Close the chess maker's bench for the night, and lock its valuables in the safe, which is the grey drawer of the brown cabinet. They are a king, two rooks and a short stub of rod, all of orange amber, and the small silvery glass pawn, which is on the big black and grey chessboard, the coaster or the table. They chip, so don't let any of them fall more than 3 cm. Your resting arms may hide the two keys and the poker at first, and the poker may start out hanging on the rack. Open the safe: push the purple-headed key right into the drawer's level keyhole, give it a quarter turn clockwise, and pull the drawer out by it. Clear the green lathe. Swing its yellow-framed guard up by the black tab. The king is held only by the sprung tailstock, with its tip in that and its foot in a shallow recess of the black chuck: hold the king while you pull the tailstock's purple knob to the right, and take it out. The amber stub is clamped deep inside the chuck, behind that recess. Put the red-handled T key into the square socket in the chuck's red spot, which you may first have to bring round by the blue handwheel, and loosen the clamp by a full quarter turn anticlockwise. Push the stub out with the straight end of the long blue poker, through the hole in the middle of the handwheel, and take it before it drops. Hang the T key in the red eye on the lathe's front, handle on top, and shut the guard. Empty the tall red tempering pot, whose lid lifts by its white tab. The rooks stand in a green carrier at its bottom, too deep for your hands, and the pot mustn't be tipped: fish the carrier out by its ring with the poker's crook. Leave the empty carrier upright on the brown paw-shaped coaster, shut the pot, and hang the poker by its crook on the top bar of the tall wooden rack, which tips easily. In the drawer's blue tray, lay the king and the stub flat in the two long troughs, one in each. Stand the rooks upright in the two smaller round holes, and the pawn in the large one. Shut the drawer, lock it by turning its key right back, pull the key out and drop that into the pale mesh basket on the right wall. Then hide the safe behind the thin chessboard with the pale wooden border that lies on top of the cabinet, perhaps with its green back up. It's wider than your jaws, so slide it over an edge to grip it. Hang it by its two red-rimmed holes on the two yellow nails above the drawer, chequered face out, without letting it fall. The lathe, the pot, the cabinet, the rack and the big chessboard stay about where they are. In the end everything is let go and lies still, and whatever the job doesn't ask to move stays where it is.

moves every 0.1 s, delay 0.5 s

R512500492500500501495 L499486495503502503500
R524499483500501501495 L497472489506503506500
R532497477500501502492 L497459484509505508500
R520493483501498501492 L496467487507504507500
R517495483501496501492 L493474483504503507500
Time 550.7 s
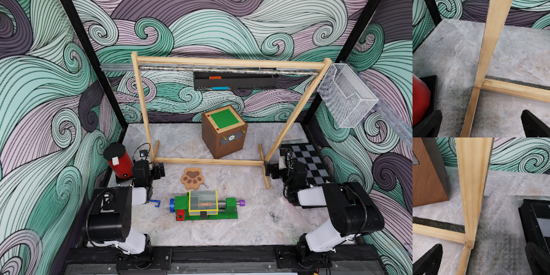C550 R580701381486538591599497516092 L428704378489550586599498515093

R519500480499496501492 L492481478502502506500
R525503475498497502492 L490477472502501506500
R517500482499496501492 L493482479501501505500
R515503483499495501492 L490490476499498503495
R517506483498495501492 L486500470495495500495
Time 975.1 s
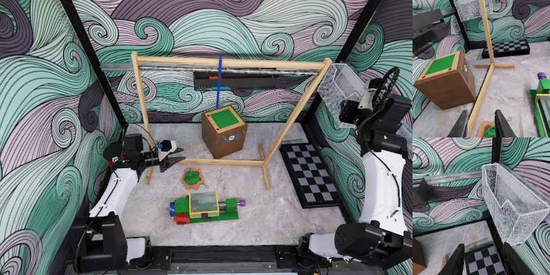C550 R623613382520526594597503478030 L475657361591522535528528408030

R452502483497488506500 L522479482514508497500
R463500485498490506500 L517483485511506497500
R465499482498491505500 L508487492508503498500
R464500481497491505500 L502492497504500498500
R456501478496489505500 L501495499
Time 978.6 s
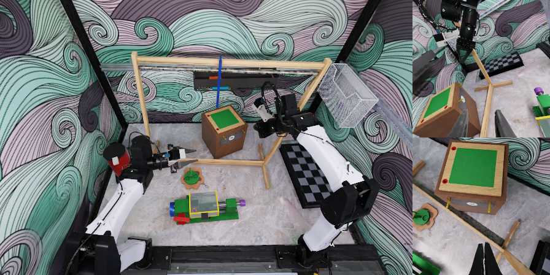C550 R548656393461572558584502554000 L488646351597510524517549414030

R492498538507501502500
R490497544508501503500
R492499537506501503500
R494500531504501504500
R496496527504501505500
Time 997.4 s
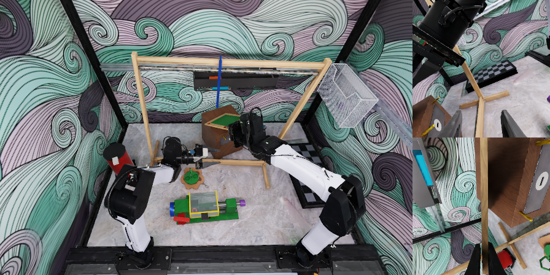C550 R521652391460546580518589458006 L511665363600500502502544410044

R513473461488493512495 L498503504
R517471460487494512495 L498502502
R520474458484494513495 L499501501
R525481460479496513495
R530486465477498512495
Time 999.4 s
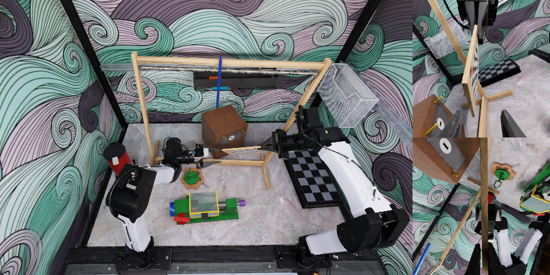C550 R546649360425559530501546411006 L511666364600499504504545411044

R498497491498498503495
R498497491498498503495
R498497492498498502495
R498497492498498502495
R499497492498499502495
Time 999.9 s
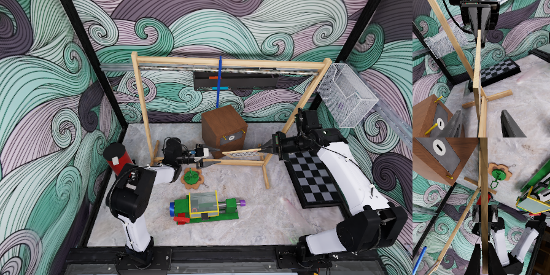C550 R546651359424559527503544410006 L511666364600499504504545411044

R499497494
R500497496
R500498497
R500498497
R500498498
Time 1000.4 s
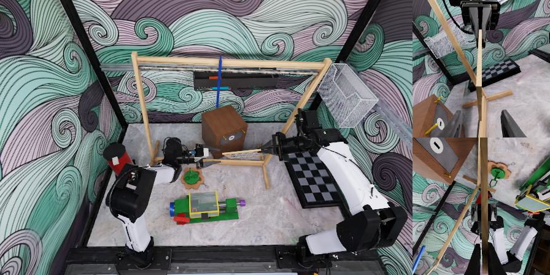C550 R546651358423558525503543410006 L511666364600499504504545411044

R500497499
R500498500
hold
hold
hold
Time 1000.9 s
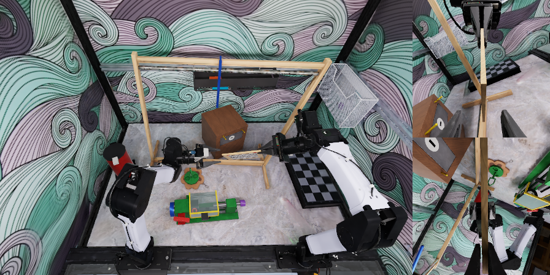C550 R546651357422558524503542409006 L511666364600499504504545411044

L507505501
L514508502
L516508502
L518502501
L517494501504499499500
L516490502504499499500
L512491503504499499500
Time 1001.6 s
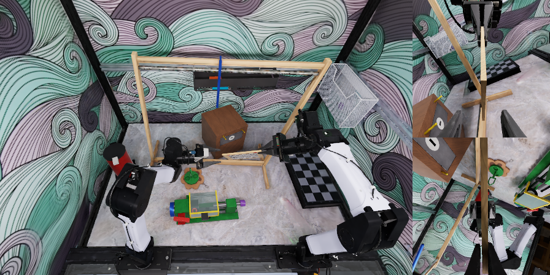C550 R546651357422558524503542410006 L511667365600500505504544410044

L512493503503500499500
L512495502
L514496501
L514495500
L511494501
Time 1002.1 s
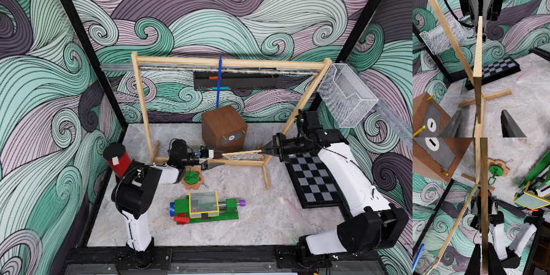C550 R546651357422558524503542409006 L516670365600501505504543410044

L508494501
L506495501
L505496500
L505495500
L506495500
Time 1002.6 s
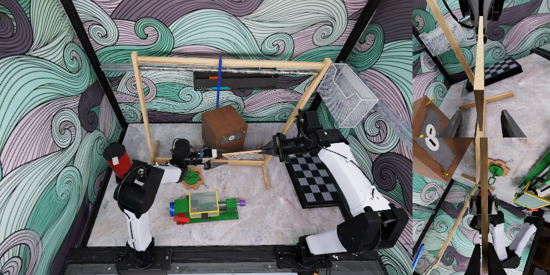C550 R546651357422558524503542409006 L519670365600500505504543410044

L505496500501500500460
L503498500501500500460
L501500500500500500478
hold
hold
hold
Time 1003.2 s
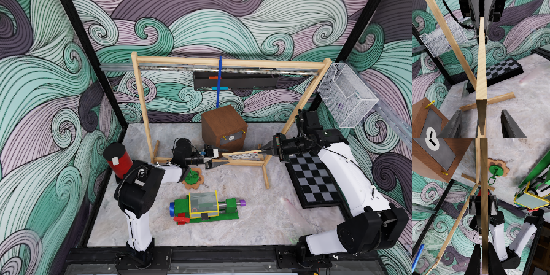C550 R546651357422558524503542410006 L520669365600500505505544410034

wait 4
R500500500500500500529
R500500500500500500529
R500500499500500500520
L500498499
L500497499
L500497499
L500497499
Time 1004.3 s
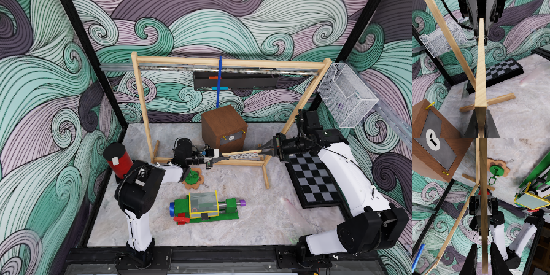C550 R546651357422557525503543410023 L521669366600500505505544410006

L500497499
L500497499
L500497499
L500497500
L500497500
R512493496 L500498500
R524484492
R524482491
R517484477503495497500
R510490464506491495500
R505493466505492495500
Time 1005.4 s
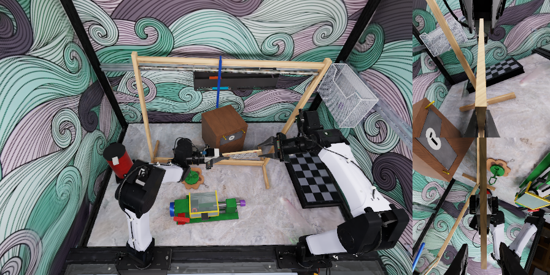C550 R546650357422557525503543410033 L521669366600501506505544410006

R502493467511491493500 L501506505495495502496
R498500470514490491500 L502513511490491504496
R498507477517490489500 L503519516485487507496
R498510484519489488500 L503524520481485508496
R499511497521490487466 L502526522479483509496
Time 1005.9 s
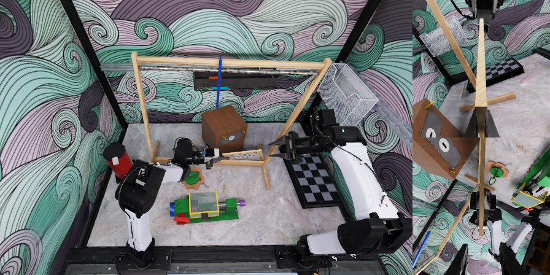C550 R554644352424558528505548412033 L521669366600500506505544410006

R500511506523490487466 L502525523479483509496
R501512511524490487487 L501527523478482509496
R501510514525490487500 L501528522478482509496
R501509515526490487500 L500530523477482509496
R500508516527490487500 L500533523477482509496
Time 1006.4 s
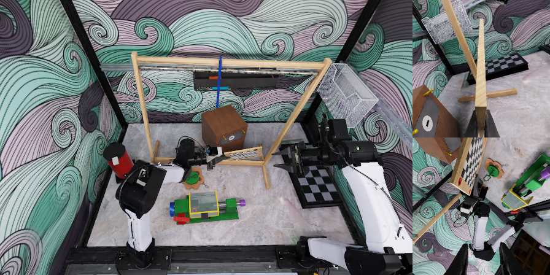C550 R554641341425559532518564425023 L522674369599507515512534407006

R500507516528490487500 L496532528479484508496
R500506517528490487500 L492533532481486508496
R500506518528490487500 L487527533485490506496
R500505518528490487500 L485520532489493504496
R500505518528490486500 L484515523493495502496
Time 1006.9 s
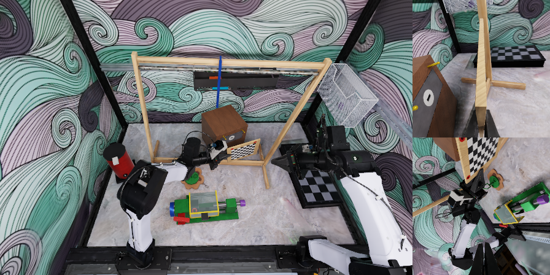C550 R554645342429558539535578447000 L524680377593521531528516405006

R499504517529489486500 L488513513495497501496
R499504517529489487500 L494512503495499501496
R499504517529490487500 L497510500496500501496
R499503517529490487500 L498510501496500501496
R499501517530490487500 L498508501497500500496
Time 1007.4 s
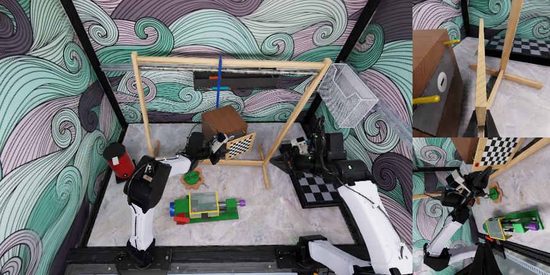C550 R554648345431554548551583479000 L522686389586532539540504408006

R498500516530490487500 L498507501
R498501516530490488500 L498504501
R498501516530490488500 L498501500
R498501516530489488500
R498501517530489488500
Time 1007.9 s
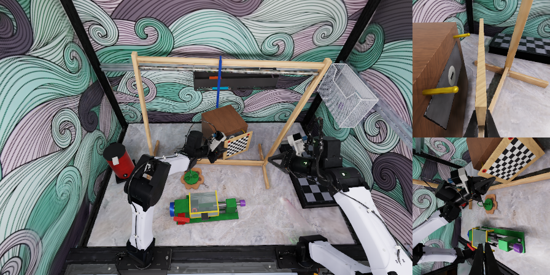C550 R554651349431549554562578508000 L521688390586534539541502409006

R498501518530489489500
R498505522530489489500
R498509525530489489500
R497514530530489489500
R497516532531489490500
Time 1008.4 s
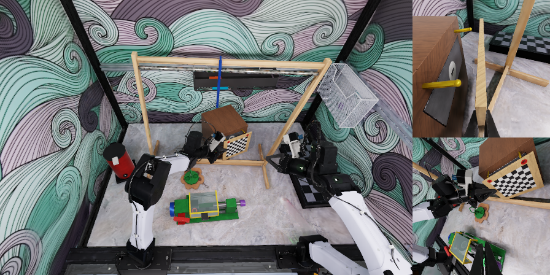C550 R553655352430541559569562537000 L520689390586534538541500409006

R497517535531490491500
R498515534529491492500
R497510530527492493500
R498500520522495495500
R498499515519495496500
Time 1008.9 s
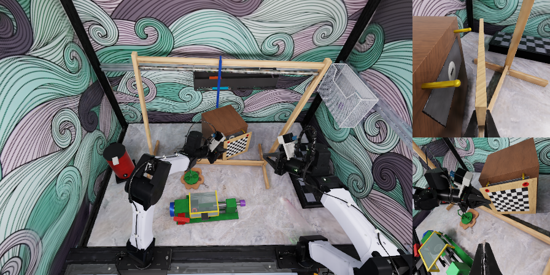C550 R553662360427533561569539561000 L520689390586534538540500409006

R499501514516496497500
R499508514513496497500
R499511512510497497500
R499508509510497497500
R500507508509498498500
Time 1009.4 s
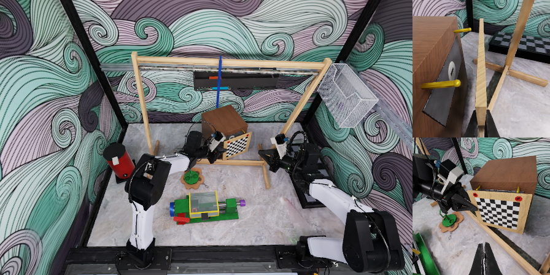C550 R553669371424524561565518574000 L520689390586534538540500409006

R500508508507498498500
R500509507506498498500
R500510507506498498500
R500507505505499498500
R500505504504499499500
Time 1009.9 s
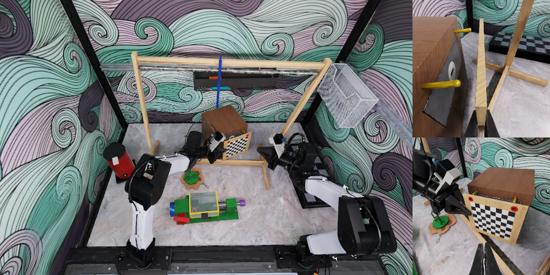C550 R552671376423518561562505578000 L520689390586534538540500409006

R500503502
R500504502
R500506501
R501506501
R501506501
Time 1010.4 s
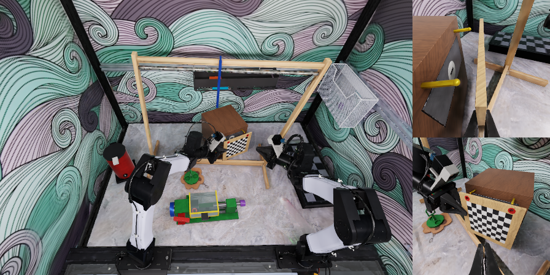C550 R552673378422516560561500579000 L520689390586534538540500409006

R501504500
R500503499
R500502499
hold
hold
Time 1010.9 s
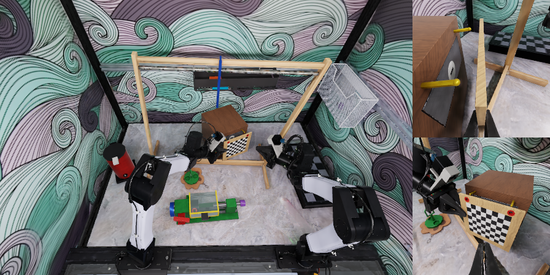C550 R552673379422515560561498579000 L520689390586534538540500409006

hold
L498499502
L496498504500499501496
L495498506
L494497506501499502496
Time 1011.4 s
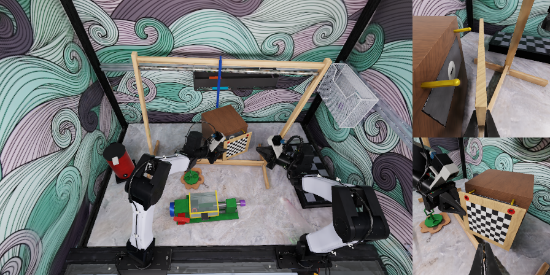C550 R552674379422515560561498579000 L520689390586534538540500409006

L496497505
L499496503
L501495503
L501494503
L501494503
L501494503
L501494503
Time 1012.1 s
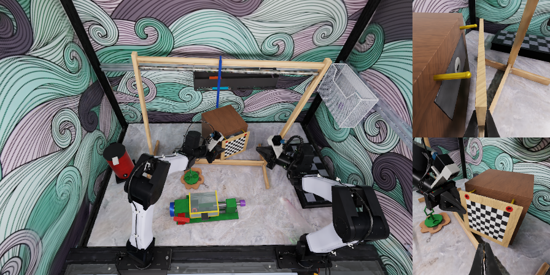C550 R552674379422515560561498579000 L518690391585535539542500409006

L501495502
L500497501
hold
hold
hold
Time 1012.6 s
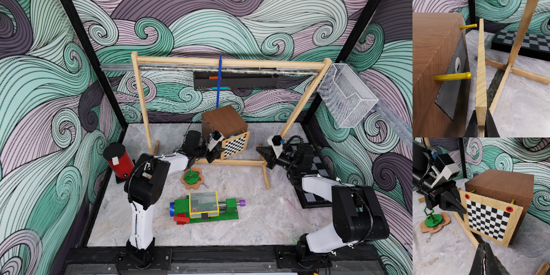C550 R552674379422515560561498579000 L518689392585536539541501409006

L500498501
L500497501
L499496502
L498496504
L497497505
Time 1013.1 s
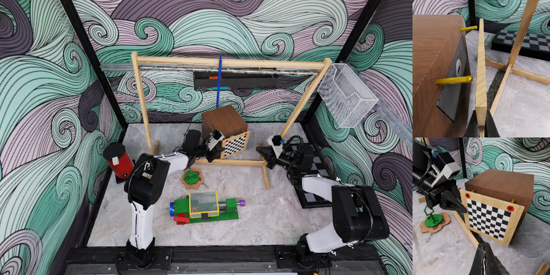C550 R552674379422515560561498579000 L518689392585536539541501409006

L497499506
L497501506
L497501506
L497501505
L498501506
L498501506
L498501506
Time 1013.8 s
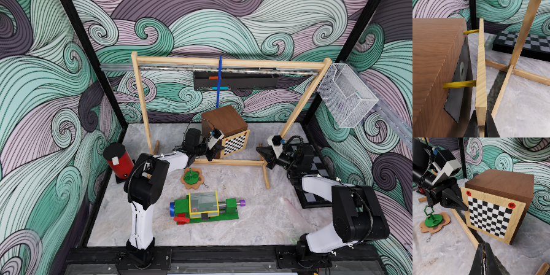C550 R552674379422515560561498579000 L518688393585536539541502409006

L498501506
L498501506
L498501505
L498501505
L498501505
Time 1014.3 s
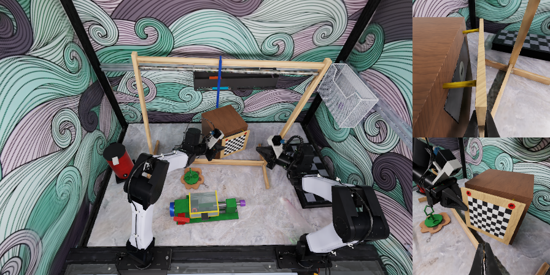C550 R552674379422515560561498579000 L518688393585537539541501409006

L498501505
L498501504
L498500504
L498500504
hold
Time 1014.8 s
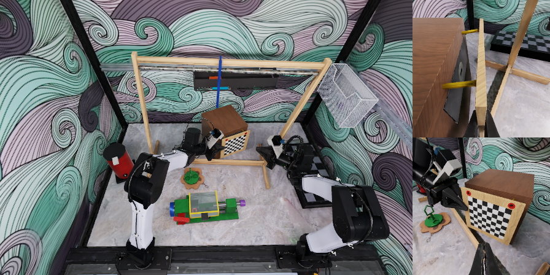C550 R552674379422515560561498579000 L518688393586536537539501408006

L504499495
L504499494
L504499494
L502499497499501500496
L501500499500500500496
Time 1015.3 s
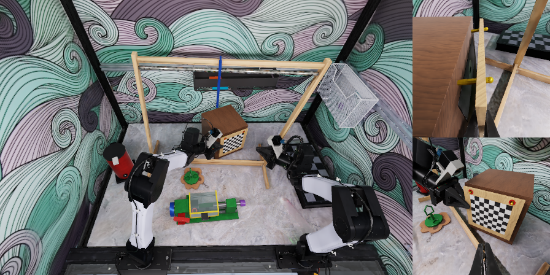C550 R552674379422515560561498579000 L516689395584536541543503410006

L501500499500500500514
L501499499500500500511
L501500499500500500508
L498502502
L498502502
L498502502
L498502502
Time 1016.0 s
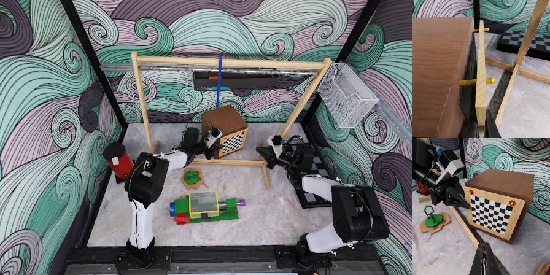C550 R552674379422515560561498579000 L517688395585535540541502409016

L498502502
L498502501
L498502502
L498502502
L498502501
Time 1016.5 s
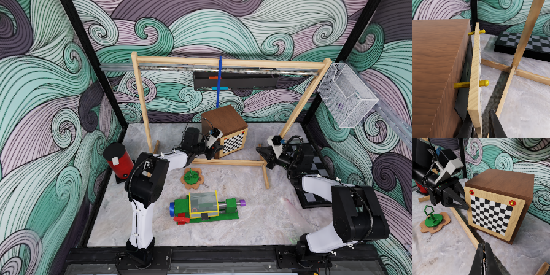C550 R552674379422515560561498579000 L517688395585535540541502409016

L493500499
L488498496
L484496494
L480494491
L476492487
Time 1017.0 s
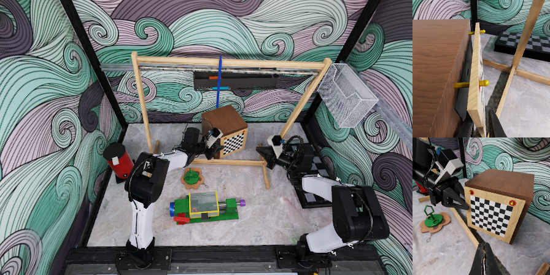C550 R552674379422515560561498579000 L517688395585535540541502409016

L474491484
L471491480498503501500
L472492478498504501500
L476495476497505501500
L485501472495508501535
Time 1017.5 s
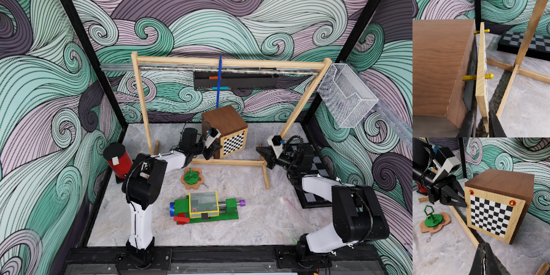C550 R552674379422515560561498579000 L513686395583535544545504411016

L492506470494509501535
L495508470493510500518
L496507471493510500500
L498506473493510499500
L498505473494510499500
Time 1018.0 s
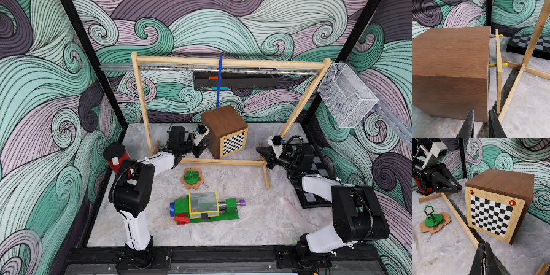C550 R552674379422515560561498579000 L501680395580533550551508414024

L499506473494510499500
L498506473494509499500
L501506474494509499500
L503507475494509499500
L505508477494510499500
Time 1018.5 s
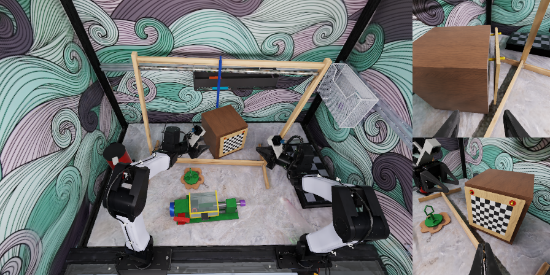C550 R552674379422515560561498579000 L496679392580534550551508414050

L506509477493509499500
L506509478493509499500
L506509478493509499500
L506507481494508499500
L505504485496507499500
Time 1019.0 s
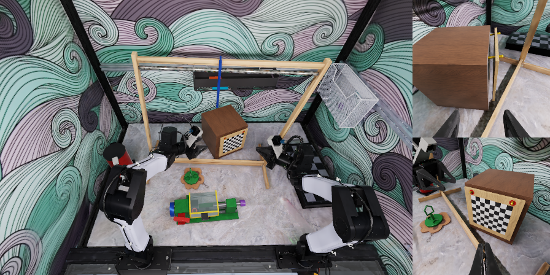C550 R552674379422515560561498579000 L494678391580534550550509414050

L504501490498505499500
L503500495499503499500
L502499498
hold
hold
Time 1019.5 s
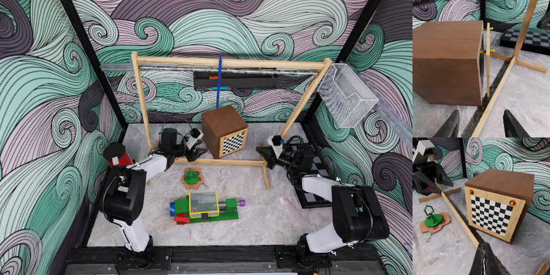C550 R552674379422515560561498579000 L495680387582537545546504412050

hold
hold
hold
hold
hold
